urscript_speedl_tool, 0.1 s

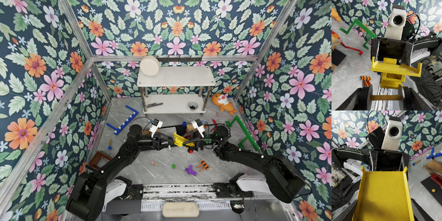R 98 653 323, -100 -2 -6, -6 59 80, 68. L 22 656 327, 100 7 5, 8 -69 -72, 65. Camera 908, 0 78 63, 100 0 0

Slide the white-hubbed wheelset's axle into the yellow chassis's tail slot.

speedl(in_tool([0.000, 0.000, 0.000, 0.00, 0.00, 0.00]), a=5) # right
rq_move(116) # right
speedl(in_tool([-0.003, -0.001, -0.004, 0.00, 0.00, 0.00]), a=5) # left
rq_move(122) # left
